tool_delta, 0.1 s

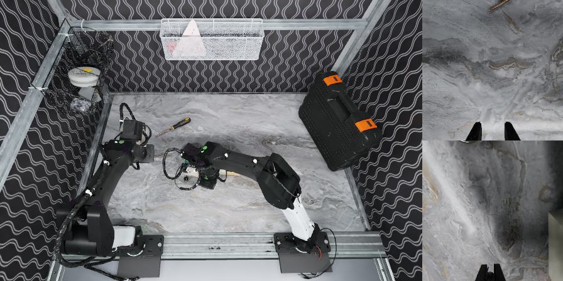R -2 909 339, 2 100 -2, 35 2 94, 7. L -256 816 420, 0 92 40, 100 0 1, 23. Camera 947, 0 86 51, 100 0 0

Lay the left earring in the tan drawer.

R472552450501501554493 L500500500500500500501
